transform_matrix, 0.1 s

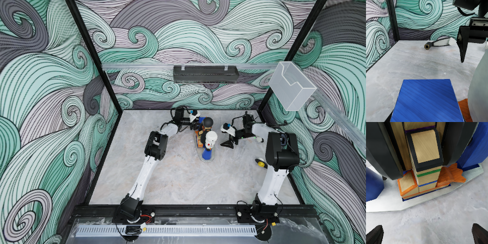R 417 -198 72, 21 73 -65, 96 -27 1, 98. L 545 -76 76, 6 -99 -13, -100 -6 0, 52. Camera -138 68 869, 66 -1 -75, 0 -100 0
right matrix: 0.163 0.964 0.211 0.417 0.626 -0.266 0.733 -0.198 0.763 0.013 -0.646 0.072; gripper: 0.098
left matrix: 0.005 -0.998 0.056 0.545 -0.127 -0.057 -0.990 -0.076 0.992 -0.002 -0.127 0.076; gripper: 0.052

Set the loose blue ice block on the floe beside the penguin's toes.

right matrix: 0.171 0.964 0.204 0.415 0.624 -0.267 0.735 -0.198 0.762 0.002 -0.647 0.070
left matrix: 0.009 -0.998 0.059 0.545 -0.127 -0.060 -0.990 -0.076 0.992 0.002 -0.128 0.072; gripper: 0.011
